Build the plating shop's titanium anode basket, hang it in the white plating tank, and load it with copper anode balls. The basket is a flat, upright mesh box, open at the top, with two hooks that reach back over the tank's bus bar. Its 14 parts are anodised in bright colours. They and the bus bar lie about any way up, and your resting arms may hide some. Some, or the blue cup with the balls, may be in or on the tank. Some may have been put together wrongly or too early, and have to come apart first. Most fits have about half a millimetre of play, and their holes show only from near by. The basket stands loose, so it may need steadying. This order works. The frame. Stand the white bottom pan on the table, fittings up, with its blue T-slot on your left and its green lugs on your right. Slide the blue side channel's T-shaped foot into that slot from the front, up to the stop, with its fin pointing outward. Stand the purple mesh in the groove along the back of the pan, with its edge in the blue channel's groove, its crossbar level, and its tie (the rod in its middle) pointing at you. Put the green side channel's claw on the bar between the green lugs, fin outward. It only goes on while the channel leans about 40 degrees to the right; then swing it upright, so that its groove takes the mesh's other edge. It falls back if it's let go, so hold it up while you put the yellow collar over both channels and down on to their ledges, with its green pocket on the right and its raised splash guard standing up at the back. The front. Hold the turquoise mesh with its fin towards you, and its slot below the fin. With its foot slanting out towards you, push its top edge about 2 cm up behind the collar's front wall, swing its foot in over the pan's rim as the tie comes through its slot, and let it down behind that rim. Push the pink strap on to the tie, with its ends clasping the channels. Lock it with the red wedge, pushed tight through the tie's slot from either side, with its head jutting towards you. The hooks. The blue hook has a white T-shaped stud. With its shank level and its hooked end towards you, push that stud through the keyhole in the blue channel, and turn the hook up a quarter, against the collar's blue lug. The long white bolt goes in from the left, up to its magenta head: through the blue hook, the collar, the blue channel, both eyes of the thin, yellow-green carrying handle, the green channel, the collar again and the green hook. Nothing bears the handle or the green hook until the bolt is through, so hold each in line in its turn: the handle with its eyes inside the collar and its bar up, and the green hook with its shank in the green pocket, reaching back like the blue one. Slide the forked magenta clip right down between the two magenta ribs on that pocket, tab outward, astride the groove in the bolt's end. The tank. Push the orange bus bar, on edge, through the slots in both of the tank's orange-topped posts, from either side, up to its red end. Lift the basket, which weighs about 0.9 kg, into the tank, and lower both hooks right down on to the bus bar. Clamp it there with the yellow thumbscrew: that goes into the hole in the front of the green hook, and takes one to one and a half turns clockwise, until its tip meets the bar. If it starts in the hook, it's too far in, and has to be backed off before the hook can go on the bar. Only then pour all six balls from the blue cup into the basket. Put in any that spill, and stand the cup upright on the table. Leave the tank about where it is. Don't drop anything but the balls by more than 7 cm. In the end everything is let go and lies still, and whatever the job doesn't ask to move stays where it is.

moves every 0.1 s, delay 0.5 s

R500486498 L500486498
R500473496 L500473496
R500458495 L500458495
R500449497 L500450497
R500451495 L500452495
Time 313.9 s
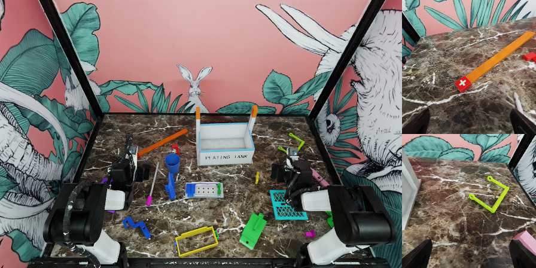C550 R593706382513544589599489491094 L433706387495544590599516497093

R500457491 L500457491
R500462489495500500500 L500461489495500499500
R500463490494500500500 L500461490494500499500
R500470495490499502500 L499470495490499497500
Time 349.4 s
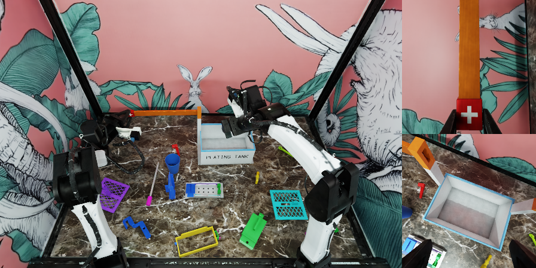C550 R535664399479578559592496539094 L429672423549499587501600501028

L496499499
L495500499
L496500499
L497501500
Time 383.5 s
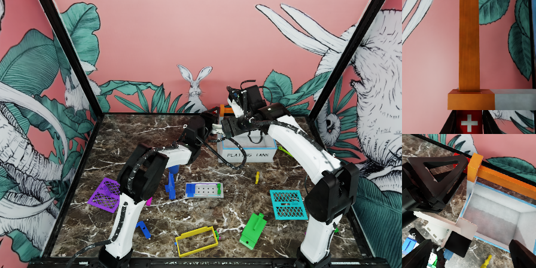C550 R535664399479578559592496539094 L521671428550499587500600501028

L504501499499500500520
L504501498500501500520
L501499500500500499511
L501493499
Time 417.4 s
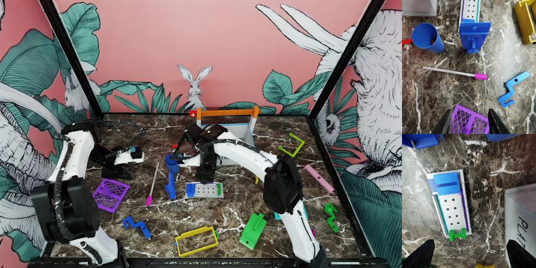C550 R506700369495599509514492599088 L441683357551586504508500400041

R503515485493494496500
R504514486493495496500
R505512486494496495500
R506509487494497496500
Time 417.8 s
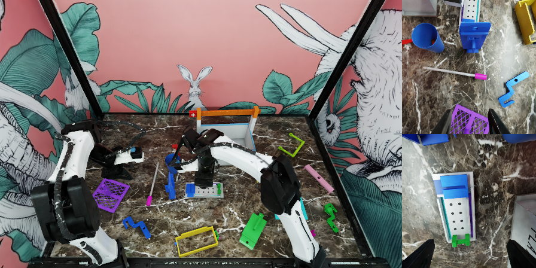C550 R505704367496600507508493599088 L441683357551586504508500400041

R506508488494497496500
R507507489494497496500
R507507489494497496500
R507506489495498496500
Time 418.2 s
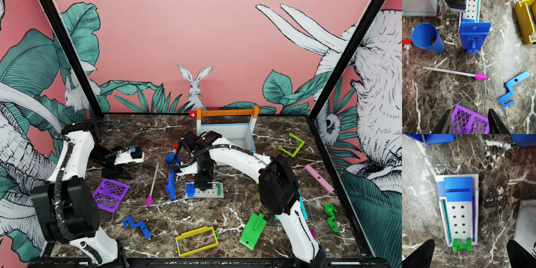C550 R504707366496600506505494600088 L441683357551586504508500400041

R506504491496499496500
R504502494497499498500
R502501496
hold
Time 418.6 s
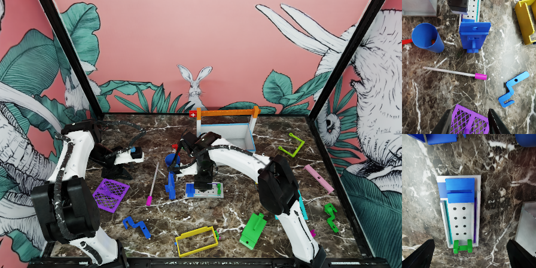C550 R504708365496600505504495600088 L441683357551586504508500400041

hold
hold
hold
R500510501
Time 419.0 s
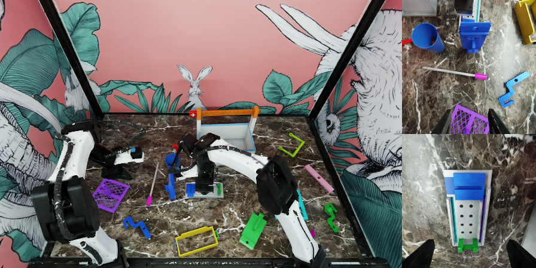C550 R505709363499600501502499600088 L441683357551586504508500400041

R500519501
R499525502
R496521505
R494517506503500503500
R494514506503500503500
R494512506503500503500
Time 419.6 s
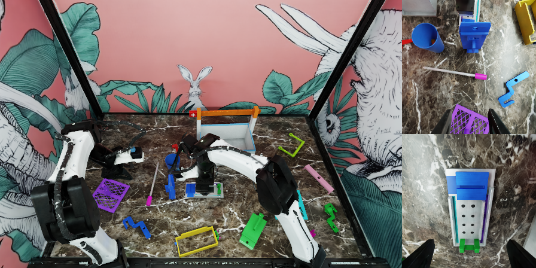C550 R506710362500600500502500600088 L441683357551586504508500400041

R494507506503500503500
R495507506502500502500
R496508504
R496510504
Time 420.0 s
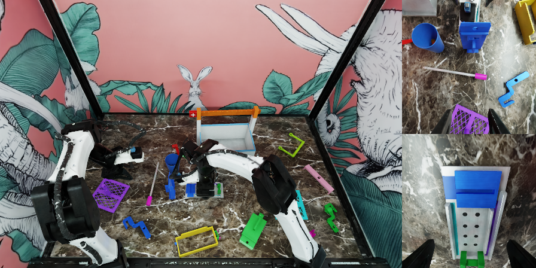C550 R507717361501600499502501600088 L441683357551586504508500400041

R497511503
R497509503
R497506503
R497503504
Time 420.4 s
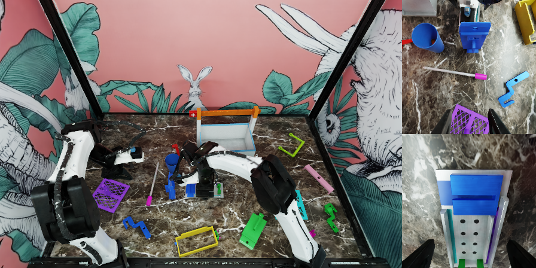C550 R506720362500600500502500600088 L441683357551586504508500400041

R497501503
R498501503
R498501502
R499501502
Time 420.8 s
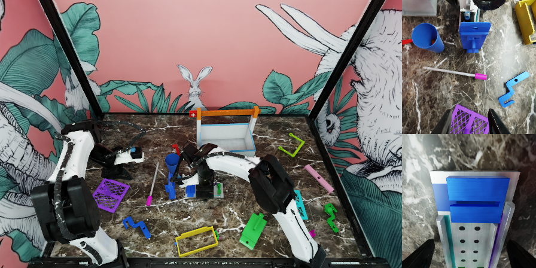C550 R506722362500600500502500600088 L441683357551586504508500400041

hold
hold
hold
hold
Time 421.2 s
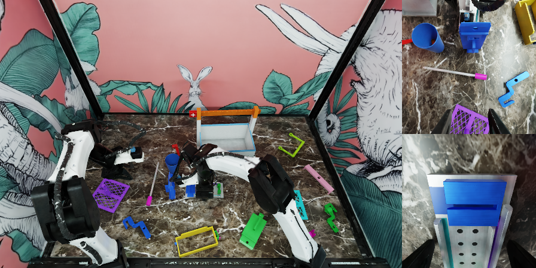C550 R506723362500600500502500600088 L441683357551586504508500400041

hold
hold
hold
R501500500500500500465
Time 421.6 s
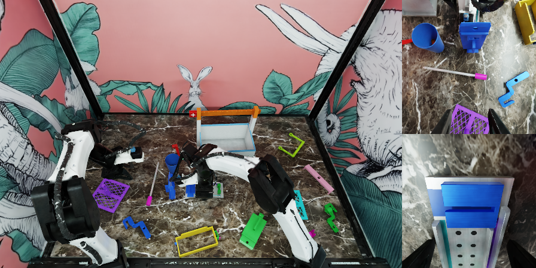C550 R505723363499600501502499600088 L441683357551586504508500400041

R501500500500500500465
R501500500500500500481
R500500500500500500487
R500500500500500500487
R500500500500500500487
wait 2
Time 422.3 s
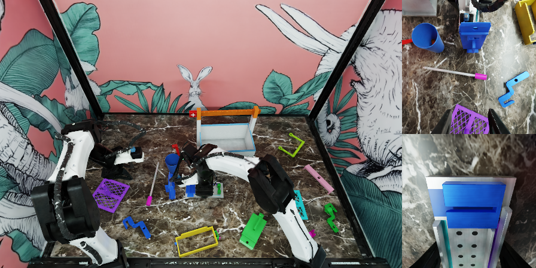C550 R505723362499600501502499600066 L441683357551586504508500400041

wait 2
R500495500
R500491500
R500488500
R500484500
R500479501
R501475501
R504470501501499501490
R506465502502498501490
R517466503503495502490
R526466503503493502490
R531466503503493502490
R526467506504493503490
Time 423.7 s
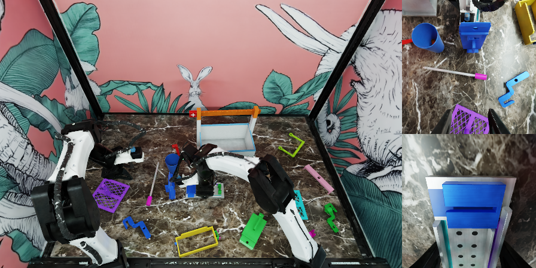C550 R506723362500600499501501600066 L441683357551586504508500400041

R512468508506494504490
R504474507506495505490
R501478508507496505490
R501480507506497505490
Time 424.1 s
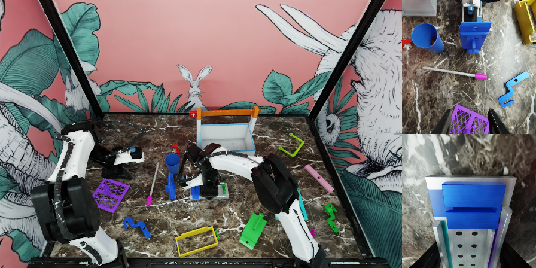C550 R512722361503600497497503600066 L441683357551586504508500400041

R500480507506498504490
R501481507506498504490
R503483506505499503490
R504486506505499503490
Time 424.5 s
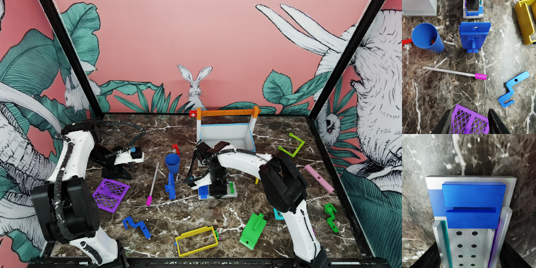C550 R518721361503600495493505600066 L441683357551586504508500400041

R504485505504500502490
R504485505504500501490
R504484505504500501490
R504484505504500501490
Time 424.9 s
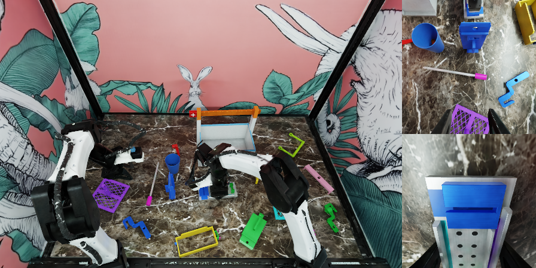C550 R519722361502600497490503599066 L441683357551586504508500400041

R503484505503500501490
R503484505503501501490
R502484504503501501490
R501485503503501501490
